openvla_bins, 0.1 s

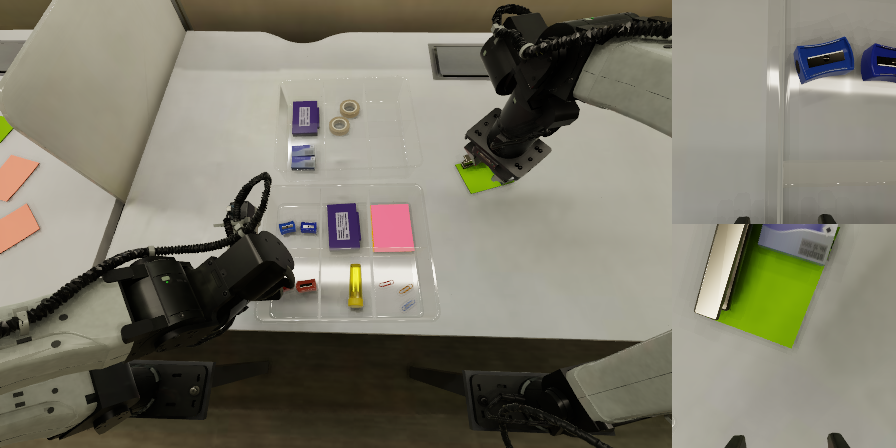R 266 -98 514, 17 26 95, 61 73 -31, 37. L -123 73 517, 12 -10 99, 99 -8 -12, 30. Camera 544, -1 -40 -91

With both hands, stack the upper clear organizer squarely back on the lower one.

122 137 123 132 123 115 100 128 128 128 128 128 128 82
